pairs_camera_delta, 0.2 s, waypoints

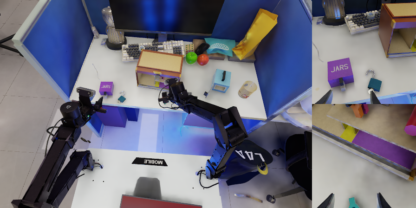R 69 -57 987, -32 -24 92, 94 -22 27, 42. L -285 -34 820, 25 -63 74, 96 24 -12, 41. Camera 908, 2 -48 -88

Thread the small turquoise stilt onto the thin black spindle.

R: position x=+6 y=+21 z=-1 rotation rx=-4.2 ry=-0.6 rz=-23.2 grip=+1 | L: position x=+0 y=+0 z=+0 grip=+1
